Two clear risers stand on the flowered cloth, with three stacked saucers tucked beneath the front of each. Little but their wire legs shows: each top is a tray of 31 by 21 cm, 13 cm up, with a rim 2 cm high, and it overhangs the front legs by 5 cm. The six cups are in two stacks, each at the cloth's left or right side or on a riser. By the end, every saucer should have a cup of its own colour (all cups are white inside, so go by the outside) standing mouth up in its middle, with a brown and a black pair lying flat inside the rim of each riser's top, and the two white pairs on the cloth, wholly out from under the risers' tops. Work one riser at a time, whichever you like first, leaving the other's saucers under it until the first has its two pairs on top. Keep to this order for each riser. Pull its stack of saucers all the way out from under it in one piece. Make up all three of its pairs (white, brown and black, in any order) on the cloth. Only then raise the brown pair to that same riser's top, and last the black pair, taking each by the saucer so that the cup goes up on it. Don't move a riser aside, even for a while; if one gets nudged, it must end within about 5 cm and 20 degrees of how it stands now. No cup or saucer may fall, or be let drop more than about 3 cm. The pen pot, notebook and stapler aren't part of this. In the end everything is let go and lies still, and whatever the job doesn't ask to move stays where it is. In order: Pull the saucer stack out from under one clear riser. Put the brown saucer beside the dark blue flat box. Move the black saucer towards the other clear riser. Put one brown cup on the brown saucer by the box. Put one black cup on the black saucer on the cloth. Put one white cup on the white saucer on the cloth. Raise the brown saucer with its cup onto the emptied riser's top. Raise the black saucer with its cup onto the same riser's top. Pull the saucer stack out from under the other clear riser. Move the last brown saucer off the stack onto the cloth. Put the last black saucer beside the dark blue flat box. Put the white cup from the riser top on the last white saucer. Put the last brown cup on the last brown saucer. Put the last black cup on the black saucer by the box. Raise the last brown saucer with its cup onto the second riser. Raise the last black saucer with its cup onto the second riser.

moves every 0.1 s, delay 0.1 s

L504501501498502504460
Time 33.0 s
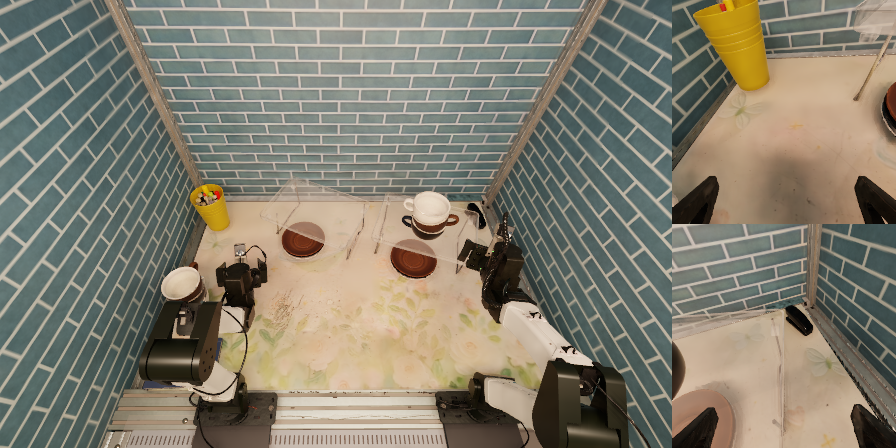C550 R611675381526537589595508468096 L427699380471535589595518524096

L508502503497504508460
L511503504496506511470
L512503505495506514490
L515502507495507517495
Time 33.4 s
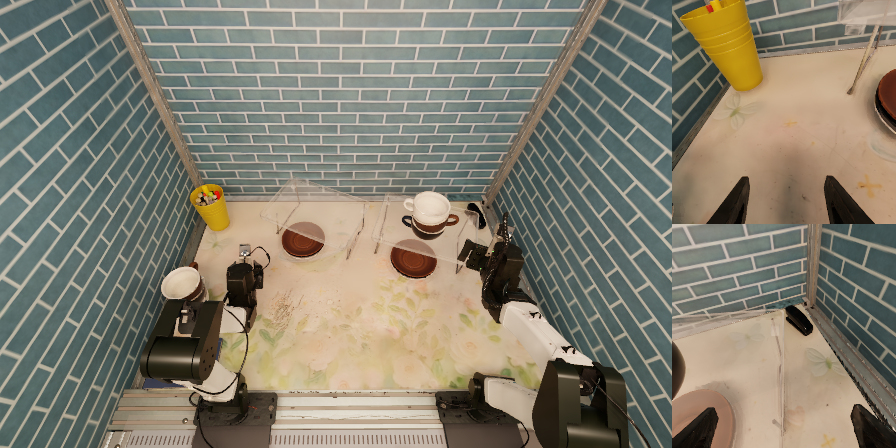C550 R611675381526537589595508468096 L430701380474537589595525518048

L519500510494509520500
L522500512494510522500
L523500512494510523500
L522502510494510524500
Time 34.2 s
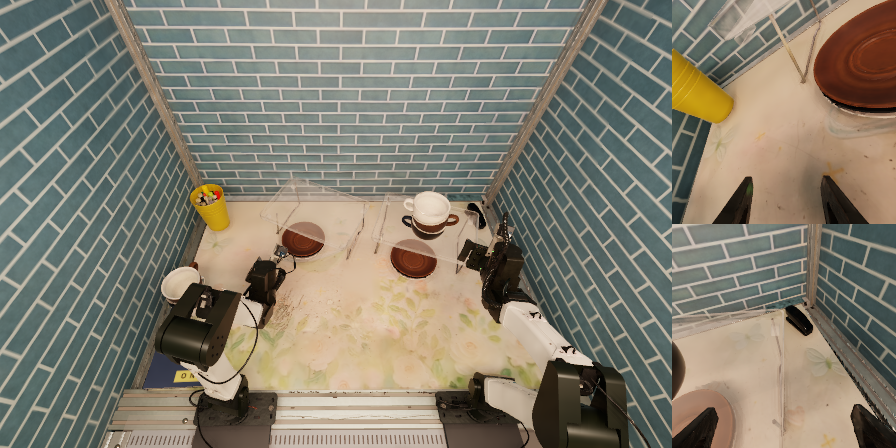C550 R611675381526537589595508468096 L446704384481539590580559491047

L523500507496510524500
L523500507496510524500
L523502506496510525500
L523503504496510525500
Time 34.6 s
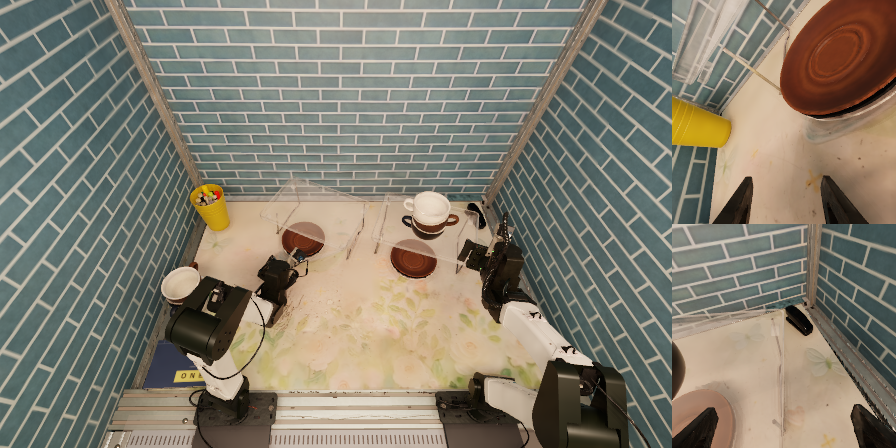C550 R611675381526537589595508468096 L456705386485540591561576477047

L523504503496510525500
L523503502497510525500
L524503502497510524500
L524504502497510524500
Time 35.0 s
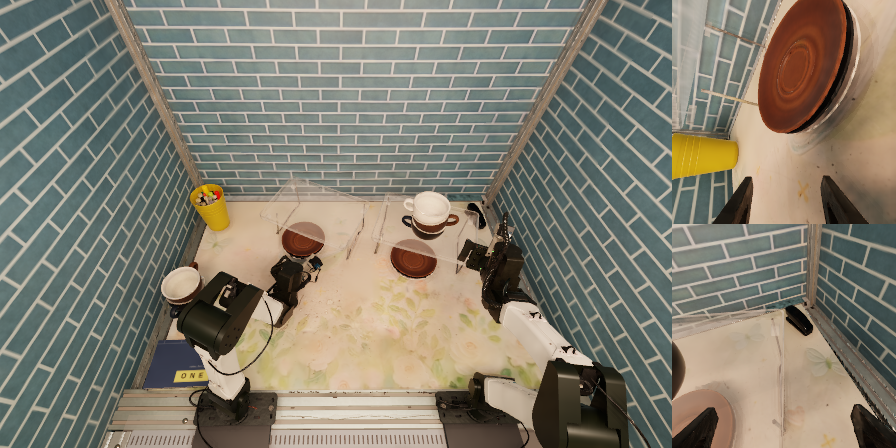C550 R611675381526537589595508468096 L464707386488540591541585468047

L525504502498510523500
L515502502499506517500
L513502503499505515500
L512501504500504514500
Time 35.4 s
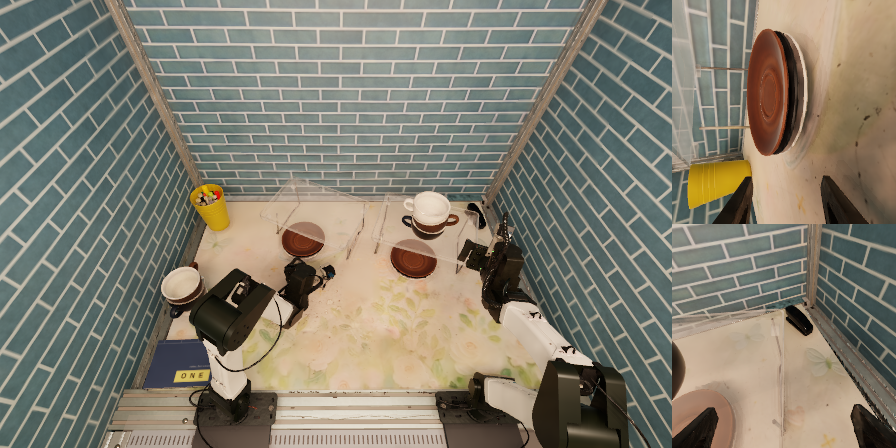C550 R611675381526537589595508468096 L472709385491541591518590461047

L514502505500504513500
L513502504499504511500
L506501507500502507500
L501500510501500504500
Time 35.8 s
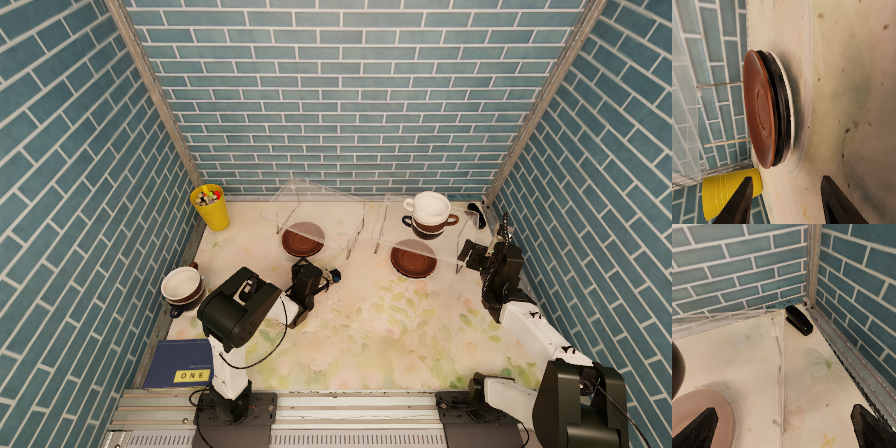C550 R611675381526537589595508468096 L476711386491541591508591459047

L499501511501499503500
L499501511
L499499513
L498498513
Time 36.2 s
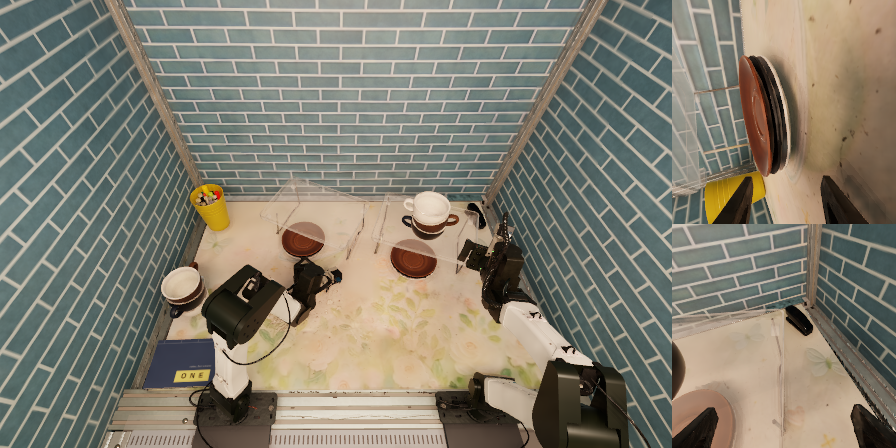C550 R611675381526537589595508468096 L477712388491542590504591458047

L499497511
L500496508
L502495507502499498500
L502495507502499498500
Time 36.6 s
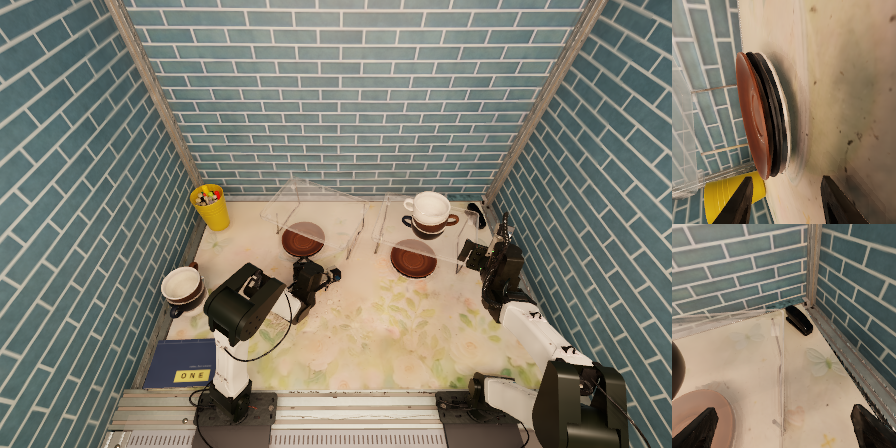C550 R611675381526537589595508468096 L476713389490542590504591458047

L502495507503499498500
L501497506
L500498504
L500497503
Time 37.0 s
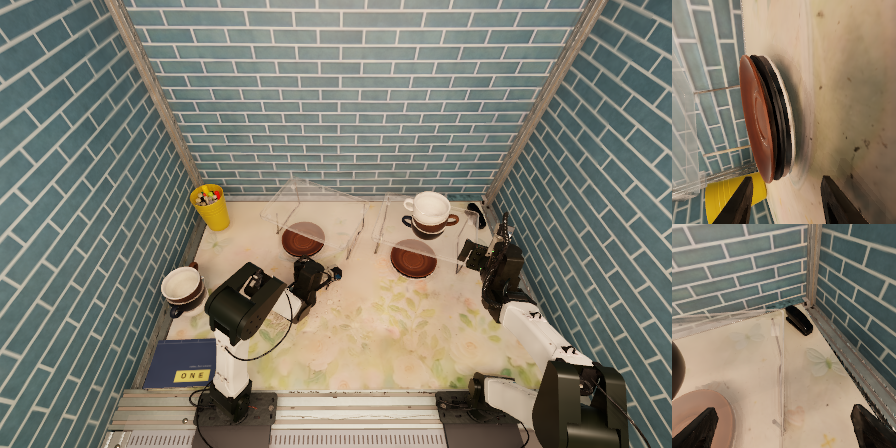C550 R611675381526537589595508468096 L477712390490541591504591459047

L500496503
L500497502
hold
hold
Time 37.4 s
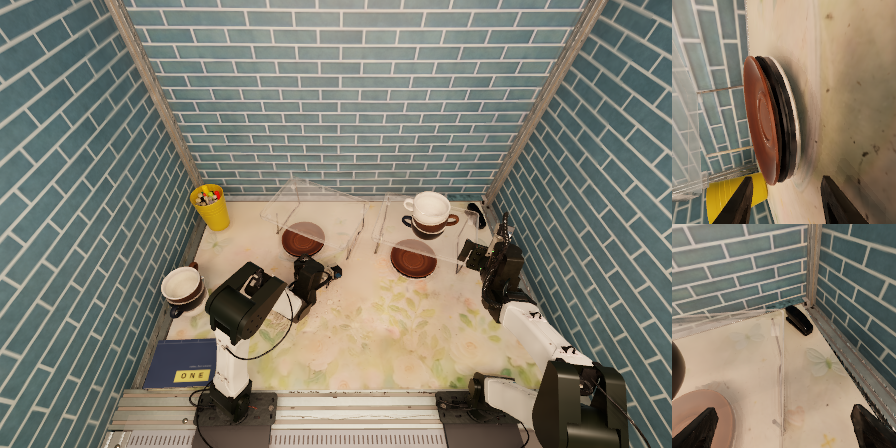C550 R611675381526537589595508468096 L477712390490540591505592460047

hold
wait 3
L497505505498500501500
L494509512497500502500
L495509518
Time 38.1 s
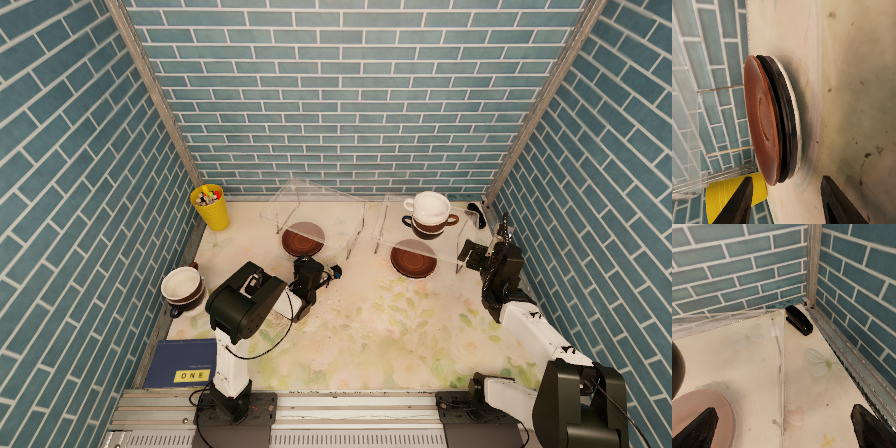C550 R611675381526537589595508468096 L476712391489540591506592460047

L498508519498501501500
L501509515497503502500
L501511513495503503500
L501510513496503503500
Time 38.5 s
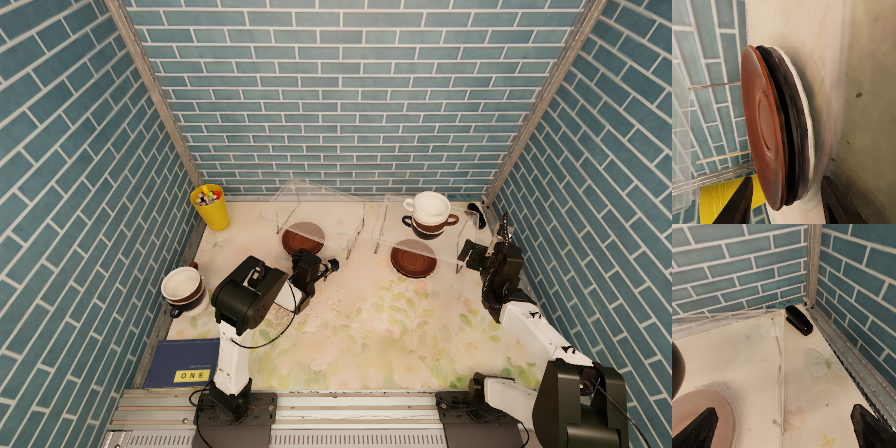C550 R611675381526537589595508468096 L474714398487540591507592461047

L500508514496503503500
L501512503497503502495
L502516493497502502495
L503515490497502502494
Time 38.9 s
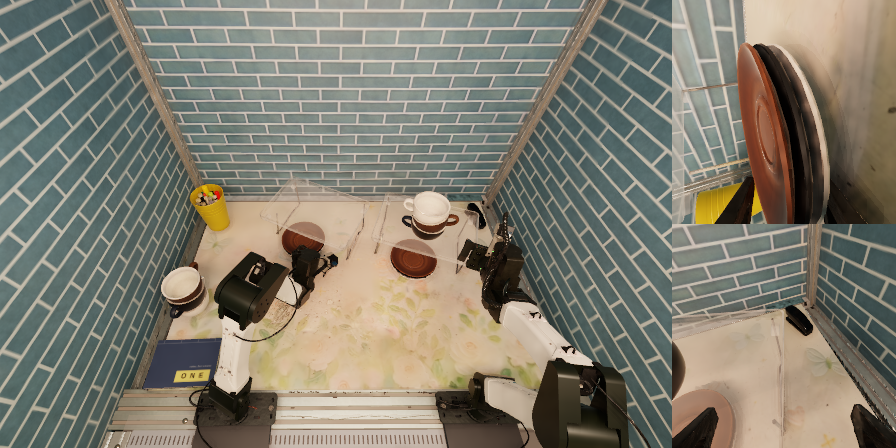C550 R611675381526537589595508468096 L473715402487541590507591460044

L503511491498502502494
L502510492497502502494
L502509492497502502494
L502508492497502502494
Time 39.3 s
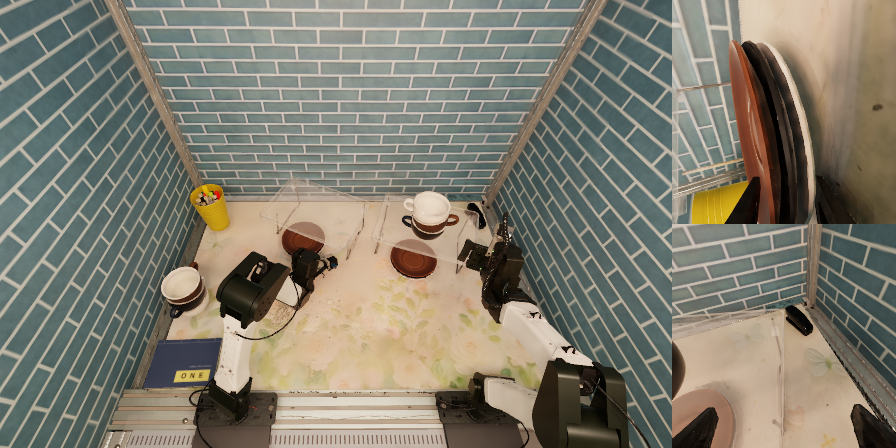C550 R611675381526537589595508468096 L473717401487541590507591460035

L502508493497502502494
L502506494498502502494
L502505495498502502494
L502506495497502502494
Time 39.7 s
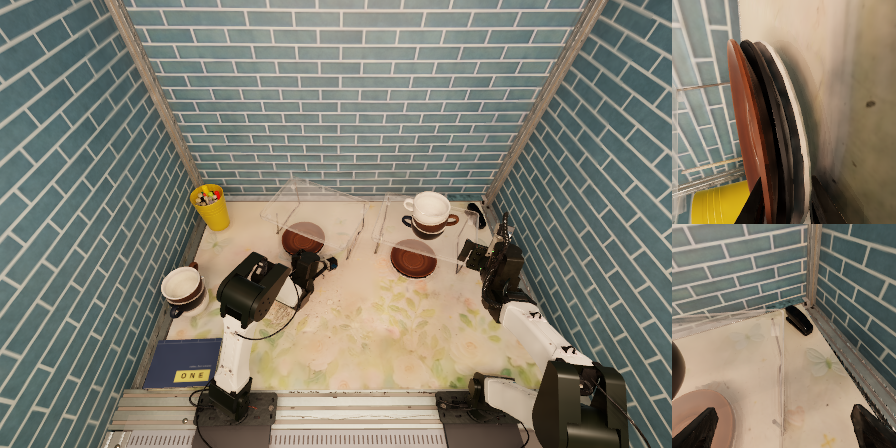C550 R611675381526537589595508468096 L473717401487540591507591460028

L501507495497501502494
L501508495496501502494
L500508496497501501495
L499507497497500501494
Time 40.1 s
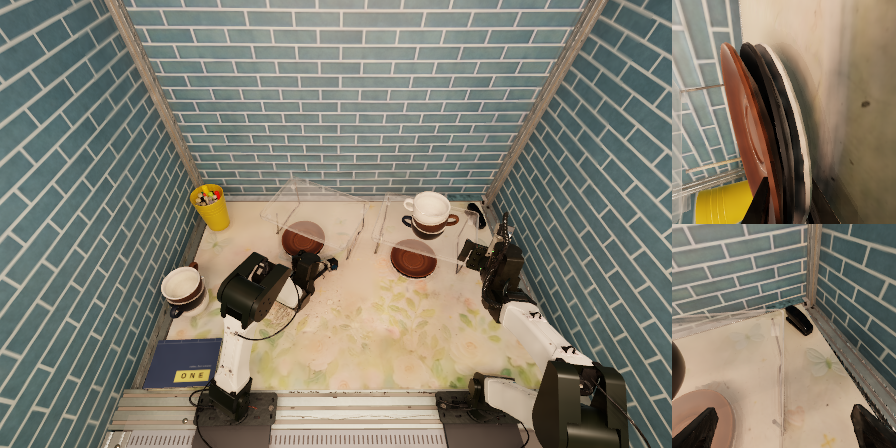C550 R611675381526537589595508468096 L473717400487540591505592461023

L499506497497500500494
L499506497497500500495
L499506497497500500495
L499503490498498500507
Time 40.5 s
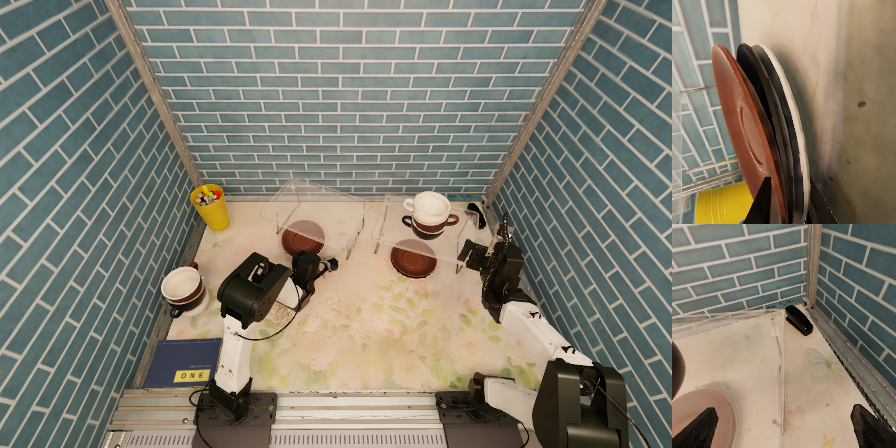C550 R611675381526537589595508468096 L473717400487540591505592460022

L499500482498495499500
L500498472498493499500
L501498466498492499500
L501497462499491499500
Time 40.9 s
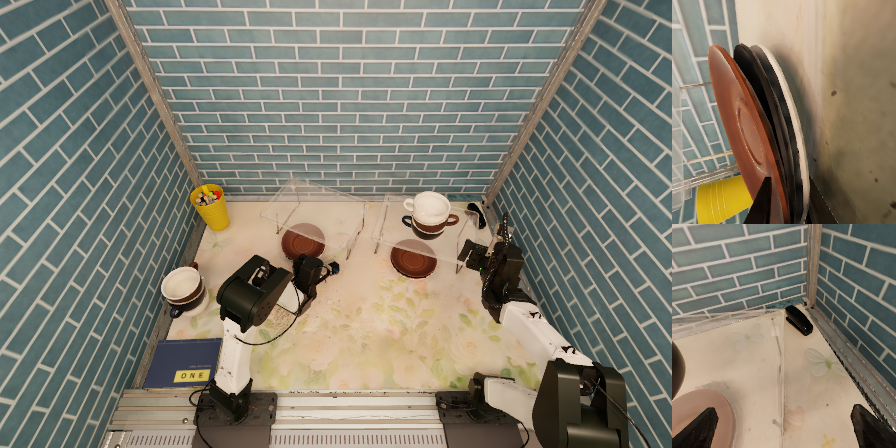C550 R611675381526537589595508468096 L474717395484541590506591459022

L501497460500490499500
L502498458501489500500
L502498457501489500500
L499498469501491500500
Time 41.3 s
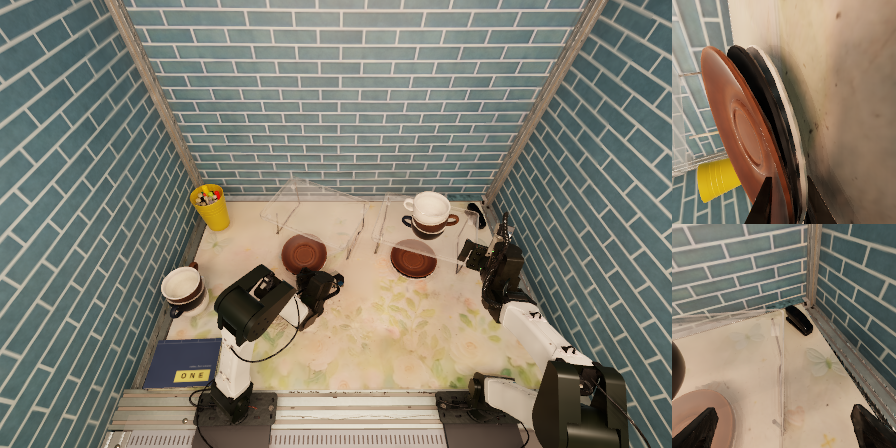C550 R611675381526537589595508468096 L477717382478542588507591458020

L499497469502491500507
L500497465502490500500
L501497470501492500500
L507494468502492499500
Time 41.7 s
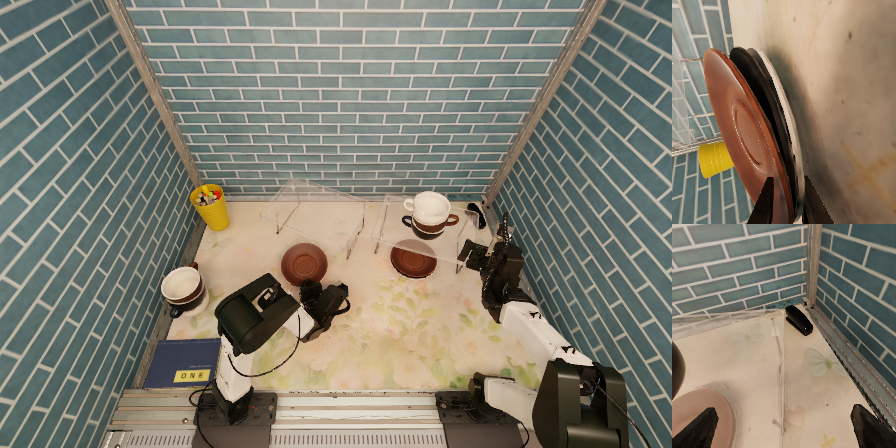C550 R611675381526537589595508468096 L480717369472541587509591460018

L510491468503492498507
L510490476503493498500
L513492472503494498500
L512493470502494498507
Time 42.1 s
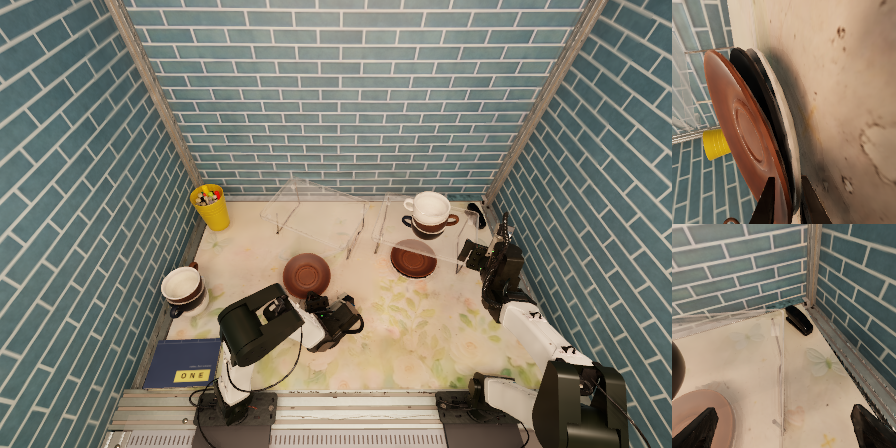C550 R611675381526537589595508468096 L483717360467540586509592461017

L510493477502495498500
L513493476503495497500
L515491476505493496500
L521493474504493495500
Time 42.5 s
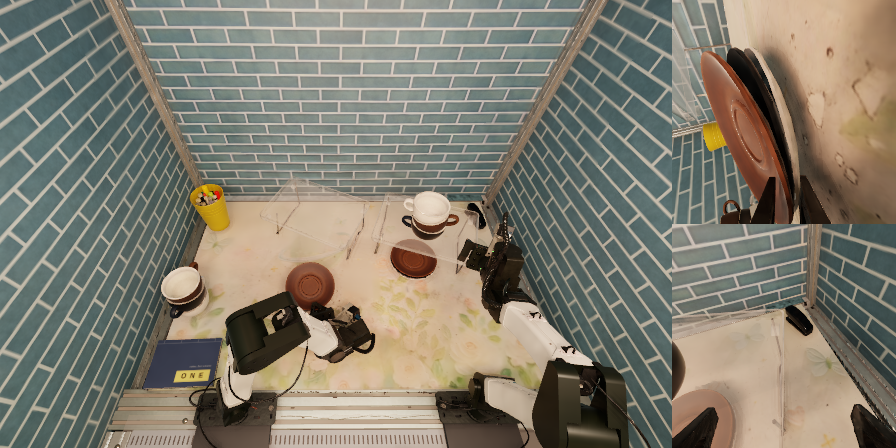C550 R611675381526537589595508468096 L486717352465541584509591460016

L524496471503494494500
L521497476503495493500
L519497481502495493500
L514498490502496493500
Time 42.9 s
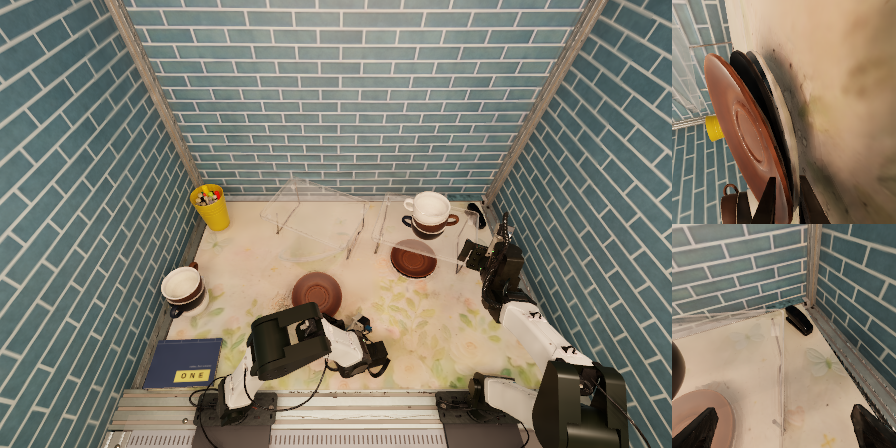C550 R611675381526537589595508468096 L493716342462539584510592462015

L513498497502497493500
L508495503501498494532
L506491507501499495532
L505488508502500496518
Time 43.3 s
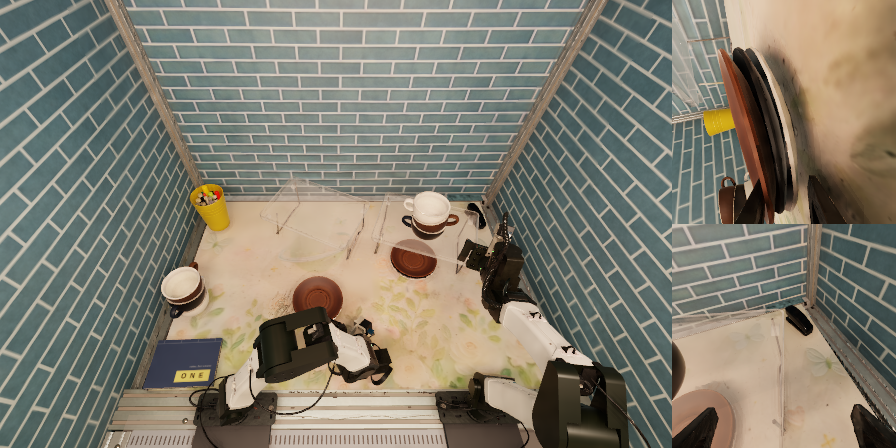C550 R611675381526537589595508468096 L494716340461539583511592462037

L505490507501499495500
L504491506501499495500
L502491505501498495500
L509490493501498495500
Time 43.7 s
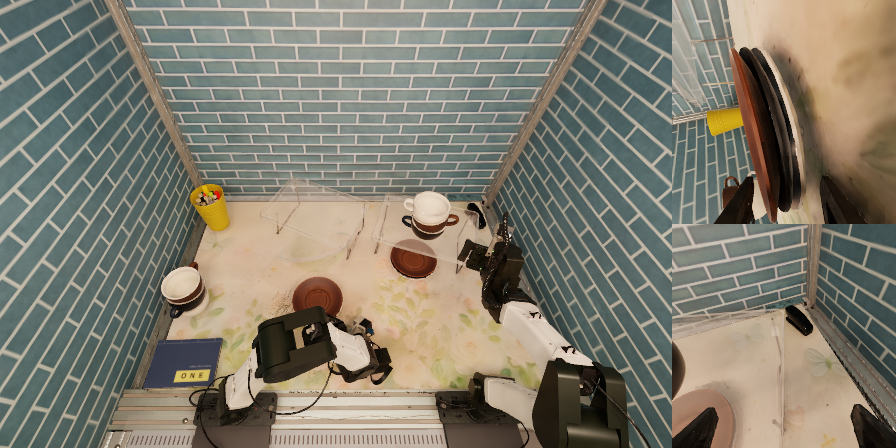C550 R611675381526537589595508468096 L493715340460539583510592462046

L515488482502498494500
L523484477502499495500
L527482476502502496500
L531485493498504498495
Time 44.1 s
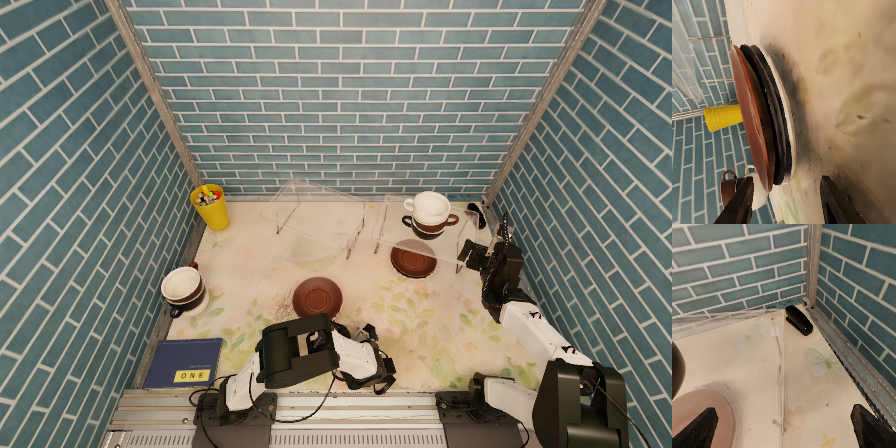C550 R611675381526537589595508468096 L497714334461541582512591460046

L536487508494505499495
L545490520491507499494
L538493519493507499494
R501500499500501499500 L535489522489505496494
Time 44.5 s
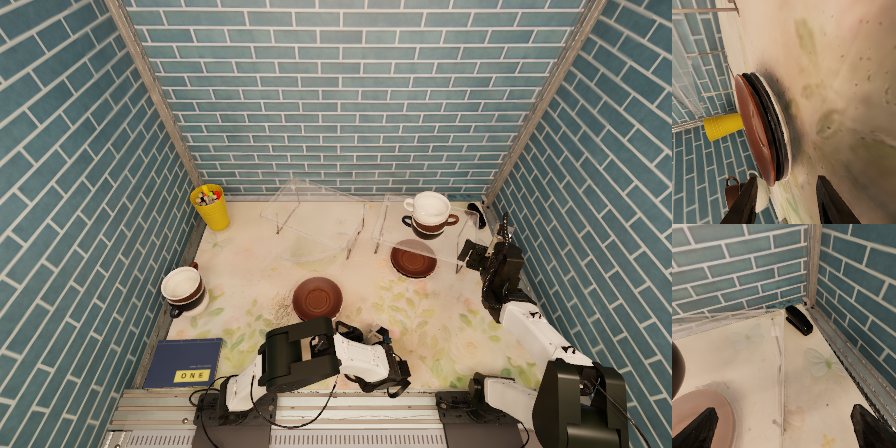C550 R611675381526537589595508468096 L506711333464547580511588453040

R503501499499501498500 L533484525485503493494
R494501494498500494495 L531479527484502491494
R486501490498498491495 L525477526487502491494
R477501486497496488494 L519476521489503492494
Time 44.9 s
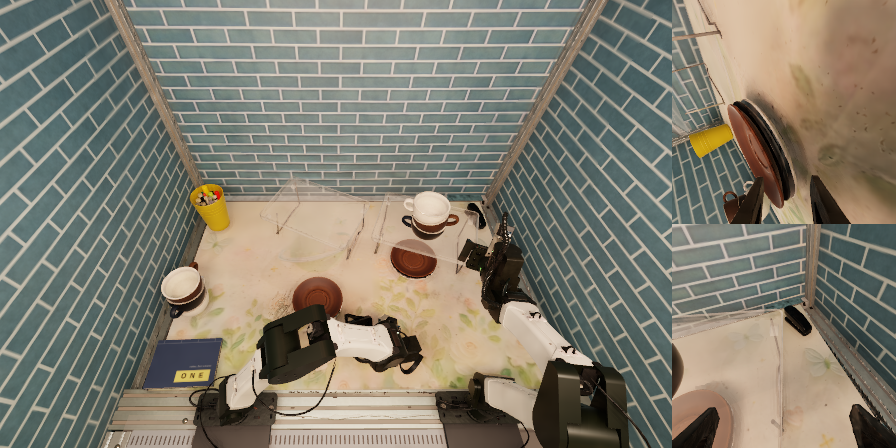C550 R610675381527537589595506469093 L511711339464561571511578439031

R476501483497495486494 L518474518490504491494
R472501481495494484494 L514470522489504490494
R469504479494493483494 L509465526487505490494
R472505481493494484494 L507465527489505490494
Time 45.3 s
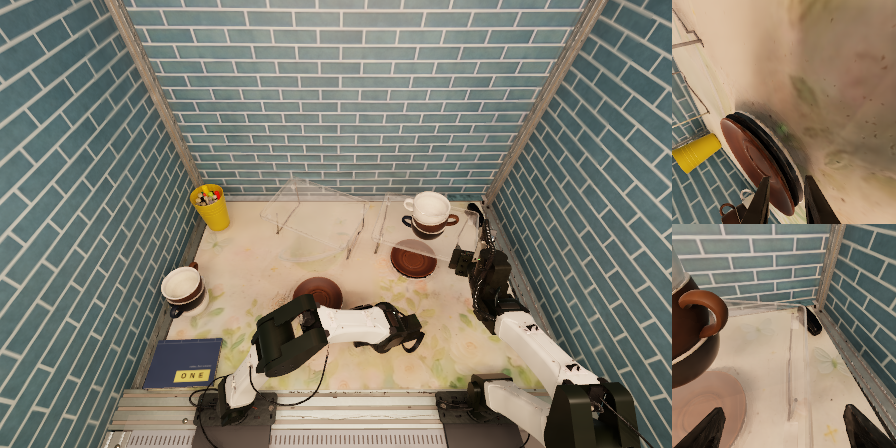C550 R599674377523535591597495477085 L512709343465572560513567427023

R473508480492495483494 L504465530489508489494
R472510480492495481494 L502466531489510488494
R476510481493495483494 L504469529491510488494
R482508483493496484494 L504472530494510488494
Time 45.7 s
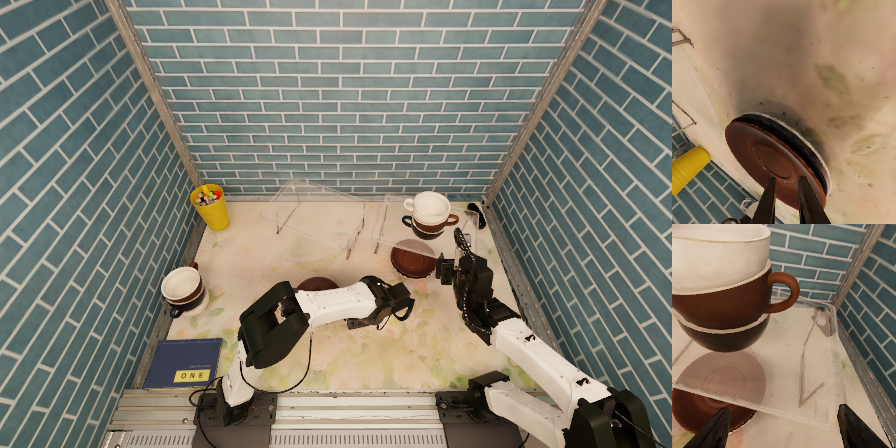C550 R586674372518536592597480489077 L508705349469583547514552416015

R486507485494498485494 L505475530496510488495
R482506486494497485494 L504477531497510488495
R481504487495496485494 L502477534498509488495
R477504486496496484494 L495476538499511487495
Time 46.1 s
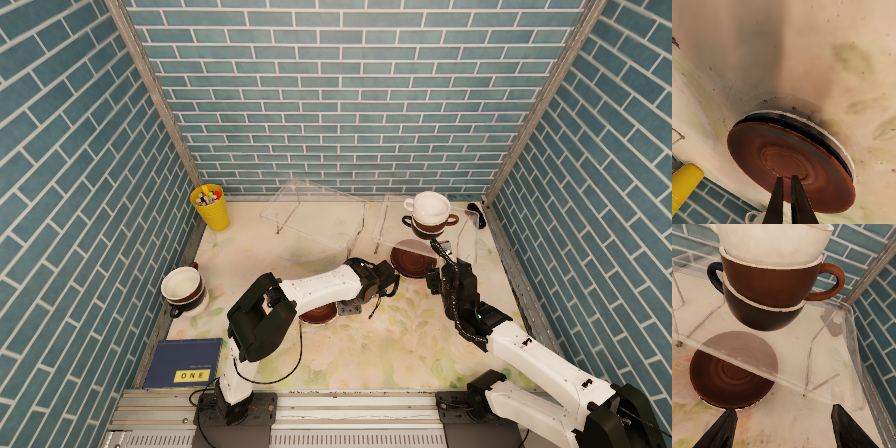C550 R577677367516539591594465499067 L502705355475590534511538408001

R472503485497494483494 L490476542500512485500
R472502486497494484494 L487475542501513485500
R472501486498495484494 L483477541503514484500
R471501486499495484494 L482481539504515484507
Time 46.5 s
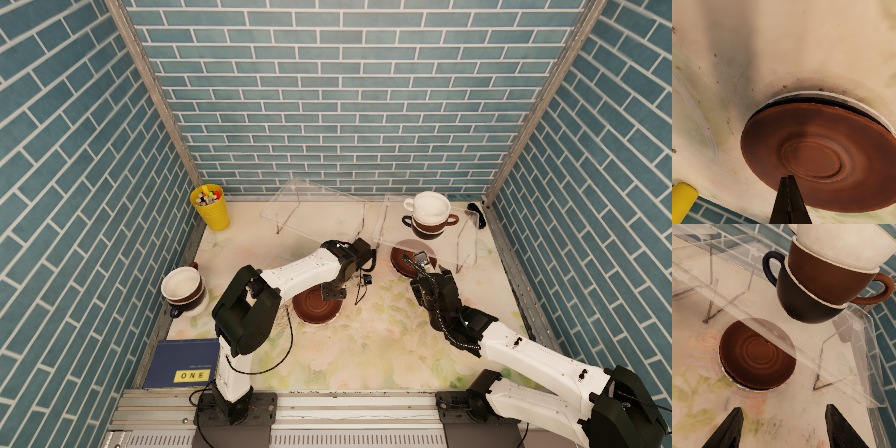C550 R567680363512541591588453509060 L495704362483595527509529405000

R471502486500494484494 L483483537506515484500
R472503485501494484494 L495488532508512487500
R471502485502494484494 L506493526511510490500
R470501486502494485494 L513497522511507492500
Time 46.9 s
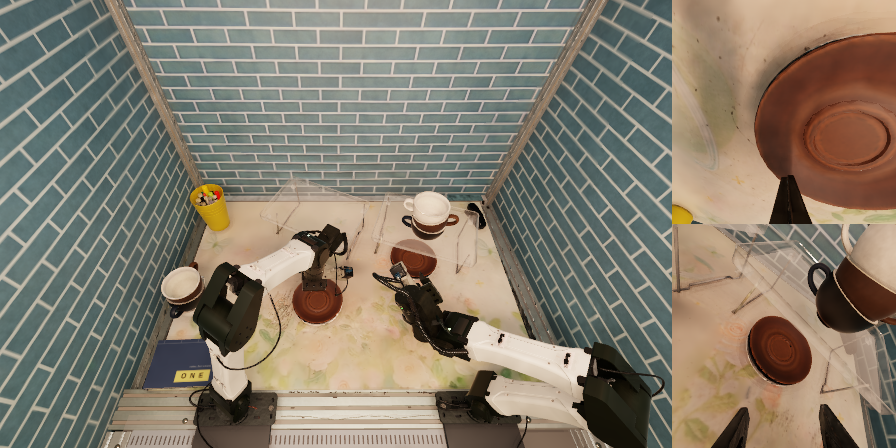C550 R554683358508541591578441520051 L484706367493597522506522403000

R470502486502494485494 L515492521512505493500
R470503485503493484494 L514485523512504494500
R471504485503493484494 L513483524512503494500
R470505485503492484494 L512483522511503495500
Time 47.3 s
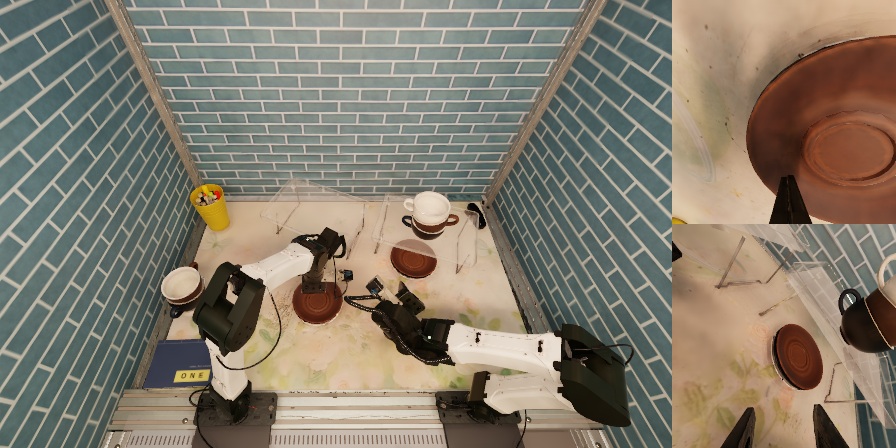C550 R541687351502540592564429529042 L485709367495597522503522403000

R469505485504492484494 L511483521511503495500
R471504486504492485494 L510483521511502495500
R469505486504492485494 L509483519510502495500
R468504487504492487494 L507485516509501496500
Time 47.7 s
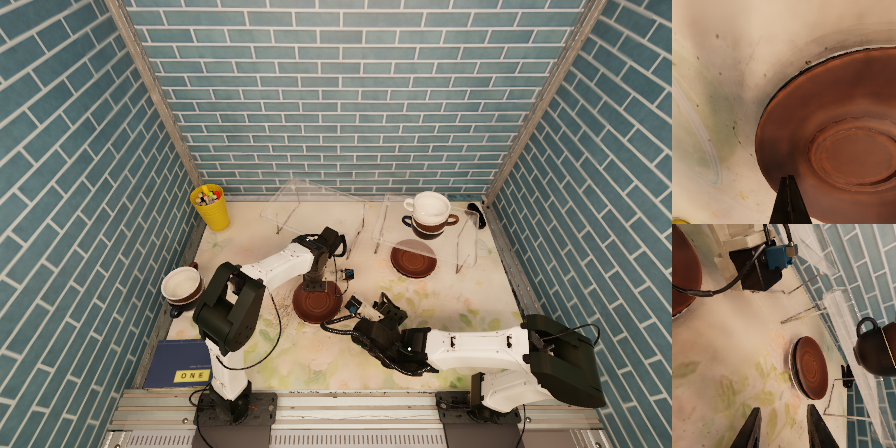C550 R531690347498539592551421535034 L486708368497597525502525403000

R468503488505492489495 L505486512507500497500
R477501492504495492500 L503489509505500498500
R482500494504496493500 L501494505
R483499495504496493500 L500498502
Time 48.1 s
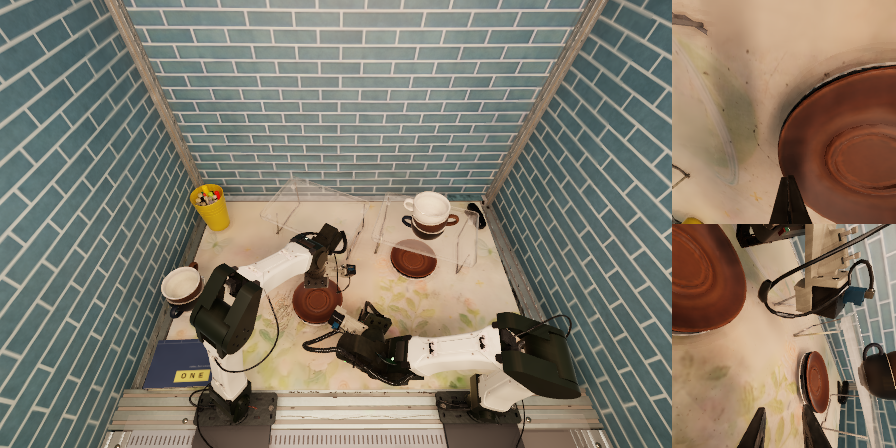C550 R521694342493539592539416538029 L489705372501595531501531405000

R483500494503496493500
R485501494503496494500
R488499496503497495500
R490499496503497495500
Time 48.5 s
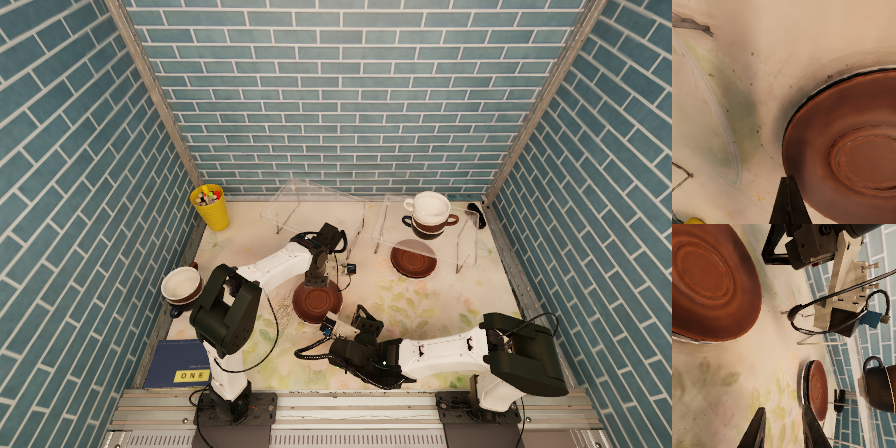C550 R516695340490538592532414539029 L489705372501595532501532405000

R490499497503498495500
R490499497502498496500
R490500497502498496500
R493499497502498496500
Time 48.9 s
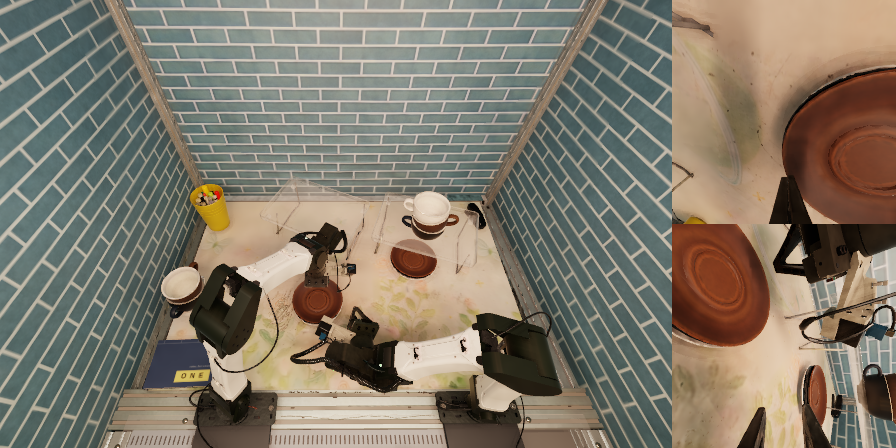C550 R514696340489538592529413540029 L489705372501595532501532405000

R494499498502499497500
R496498498502500498500
R497498499
R498498499
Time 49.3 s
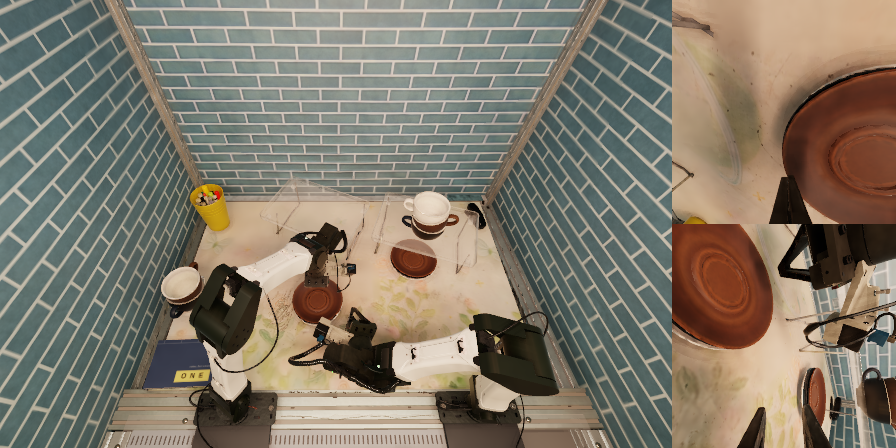C550 R513696339488538592527413540029 L489705372501595532501532405000

R499498499
R499498500
hold
hold
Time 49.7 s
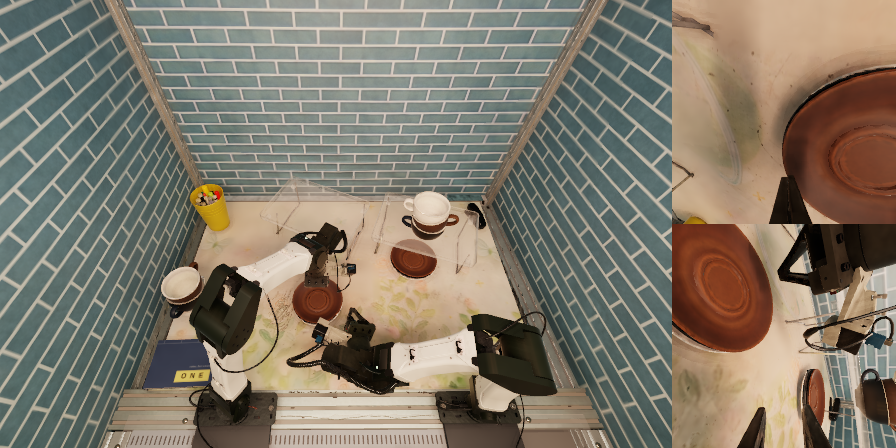C550 R512695339488537592527412539029 L489705372501595532501532405000

R502500500
hold
hold
R487507495499495495500
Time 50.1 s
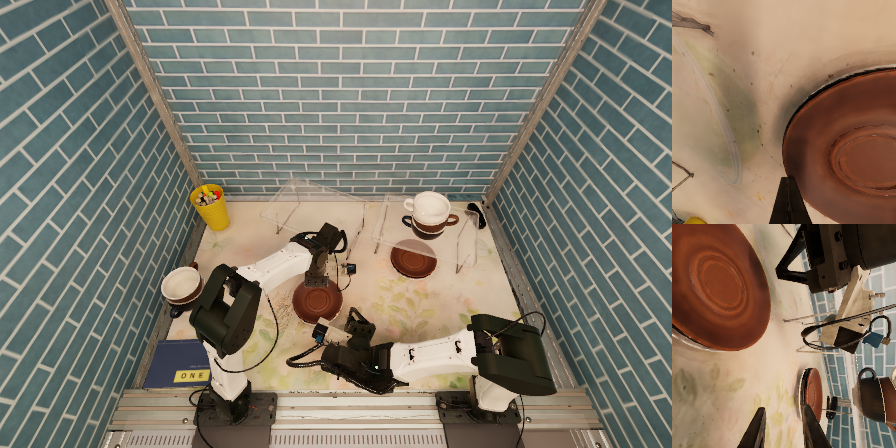C550 R512695339489537592526411538029 L489705372501595532501532405000

R474514490499490491500
R469517488498489490500
R466519489498487489500
R465517491498487490500
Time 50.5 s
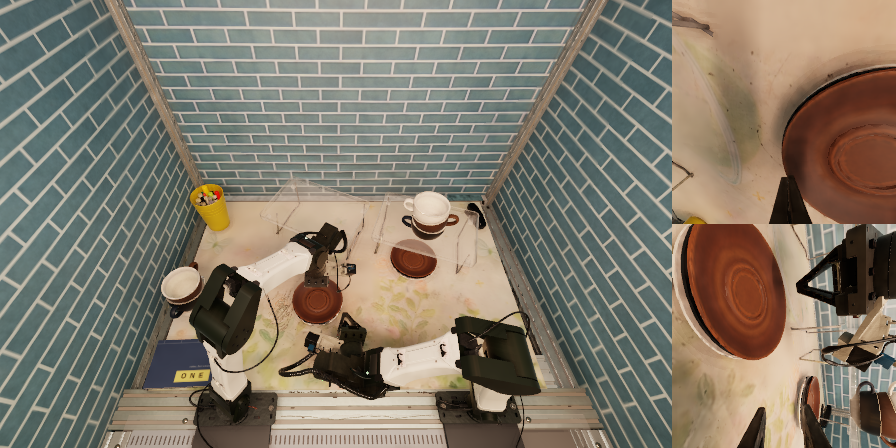C550 R506699336487538592514409540029 L488705372501595532501532405000

R465516492499488491500
R475511494498491494500
R479510496498492495500
R482509498498493496500
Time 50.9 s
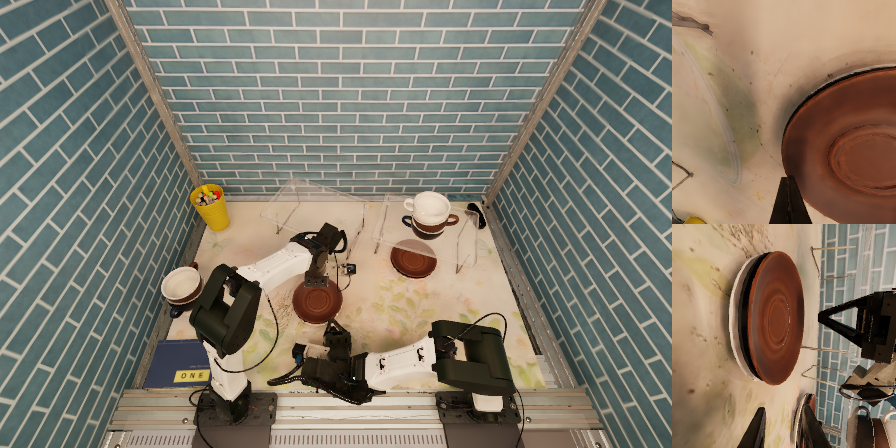C550 R497704334482539590500408540029 L488705372501595532501532405000

R481511499499493496500
R483512499499493496500
R485510499498494497500
R485507499498494498500
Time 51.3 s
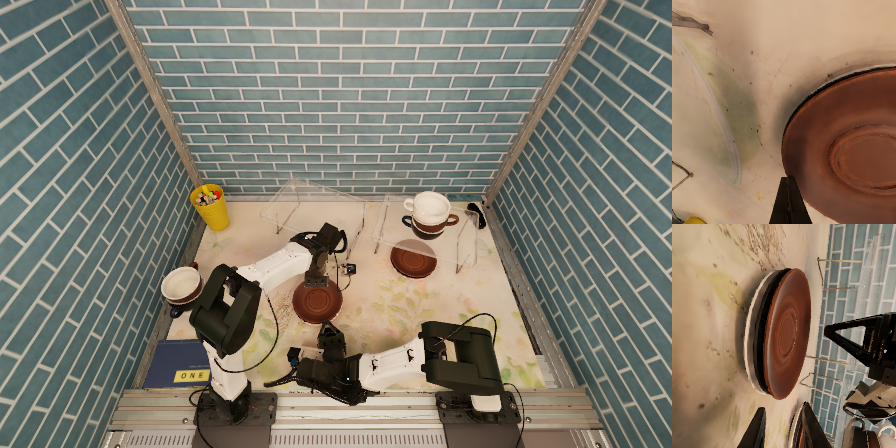C550 R494707334481540590493408539029 L488705372501595532501532405000

R485506499498495499500
R486507499498495499500
R487509499498495498500
R490507499498496499500
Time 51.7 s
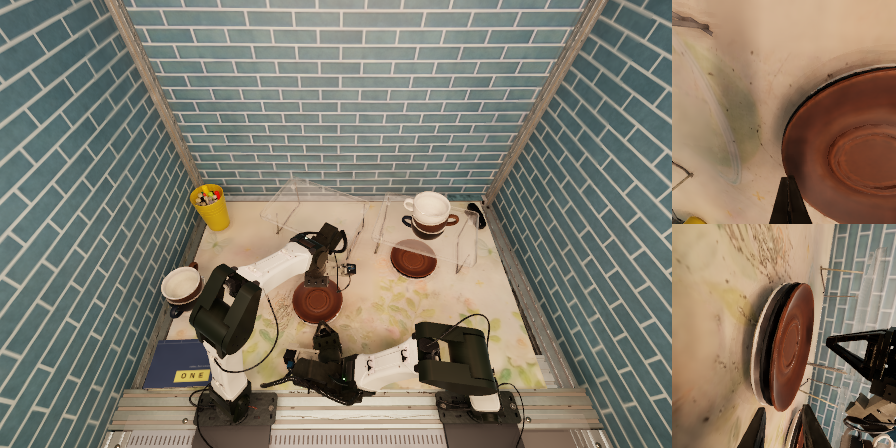C550 R491708334480540589489408538029 L488705372501595532501532405000

R492505499498497500500
R494503499498497501500
R494503499498498502500
R495503499497498502500
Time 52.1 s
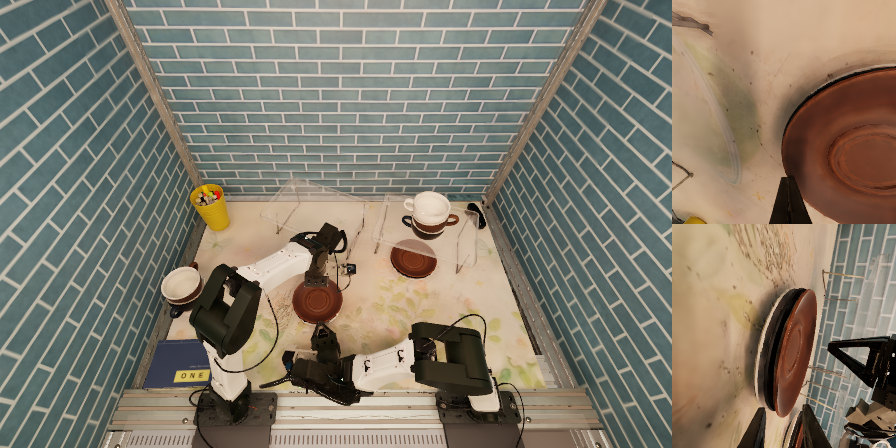C550 R490709334479540589487408538029 L488705372501595532501532405000

R495504498497498502500
R496503499498498502500
R497502500
hold
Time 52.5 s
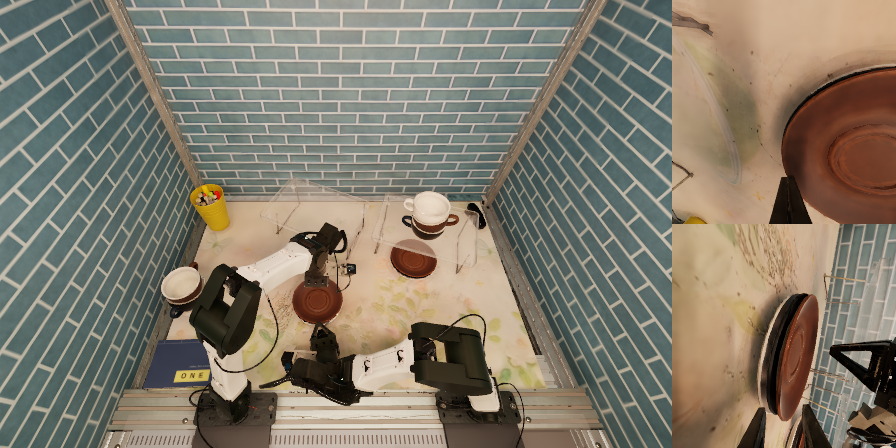C550 R489709334477541588488409539029 L488705372501595532501532405000

hold
R503502501
R503502500
R503502500
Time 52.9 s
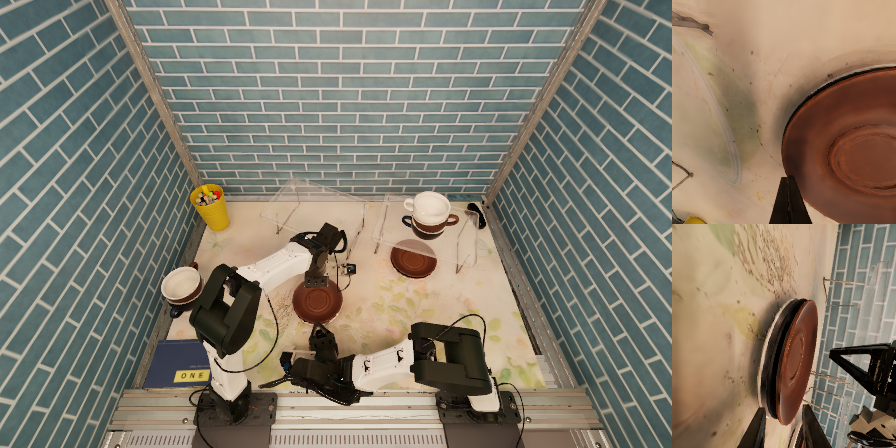C550 R488709334476541588489409540029 L488705372501595532501532405000

R503502500
R503502501
R503502500
R502501500
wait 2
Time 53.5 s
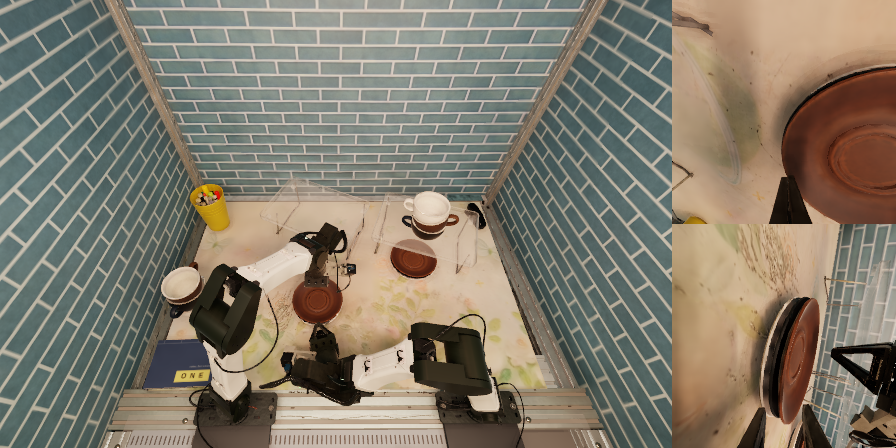C550 R489710334476541588488409540029 L488705372501595532501532405000

hold
R501499501500501499500 L500504504501500499490
R500499502500502498500 L499508507503500498500
R498498502 L496514506502500499500
R493496502501502501500 L494518505
R490493502501502503500 L495516505501500499500
R488492502501501503500 L497515504500500499500
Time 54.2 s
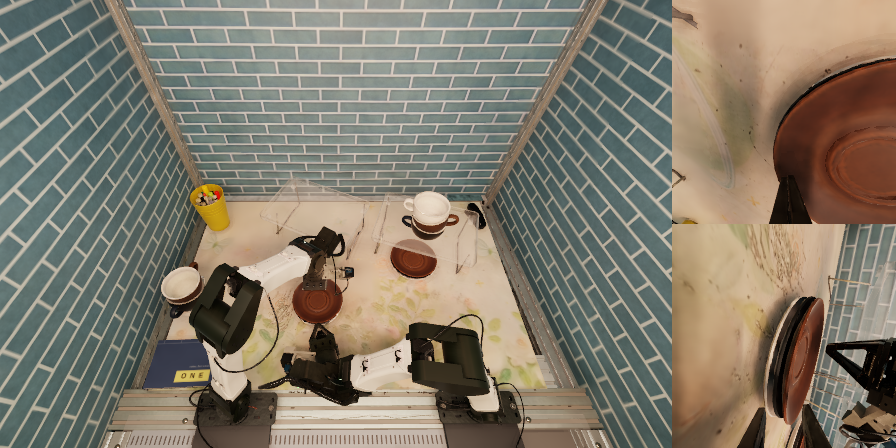C550 R488711334478543588485410540029 L487709371500595531501531405000

R491492502501501503500 L498513503499500500500
R494493502501501503500 L497514501498500501500
R496494501 L496516499497500502500
R496494501 L496516499497500502500
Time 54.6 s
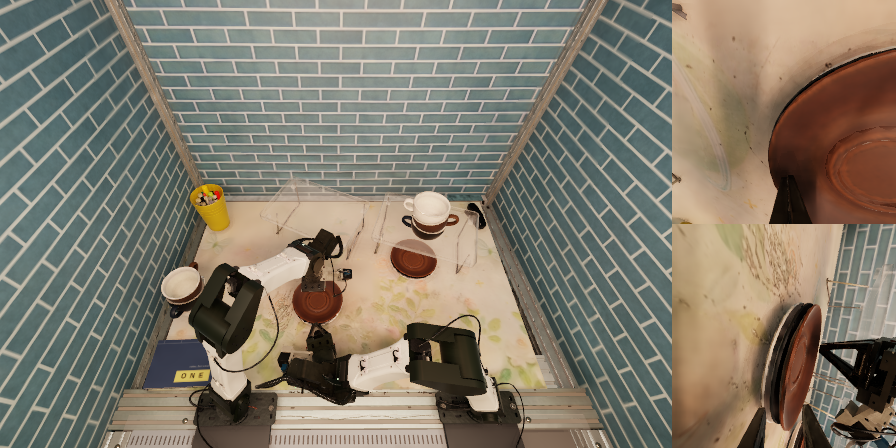C550 R487711334477542588486409540029 L486711371500595531501531405000

R496494501 L496517498496500502500
R496494501 L495518498495499502500
R496494501 L495520497495499502500
R497495501 L494521495494499503500
